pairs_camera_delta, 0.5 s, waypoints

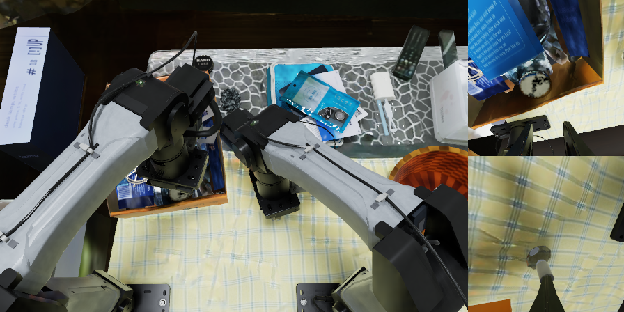R 86 103 642, 18 55 82, 25 78 -58, 0. L -95 53 580, 3 48 88, 97 19 -13, 32. Camera 719, 0 -35 -94

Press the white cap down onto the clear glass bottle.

R: position x=+3 y=+6 z=+2 rotation rx=-1.0 ry=+0.5 rz=-0.2 | L: position x=+0 y=+0 z=+0 grip=-1
